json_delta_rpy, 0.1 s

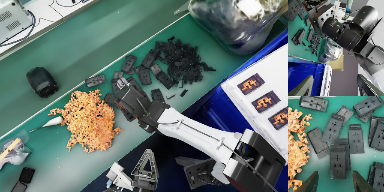R 337 -7 82, 49 17 -85, 29 -96 -2, 59. L 134 -11 200, 89 -46 -7, 12 9 99, 74. Camera 152 -2 779, 27 -8 -96, -31 -95 0

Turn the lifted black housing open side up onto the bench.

{"right": {"position": {"x": 0.6, "y": 0.3, "z": -0.1}, "rotation": {"roll": 0.0, "pitch": -0.1, "yaw": 0.1}}, "left": {"position": {"x": -0.6, "y": 0.2, "z": 0.3}}}
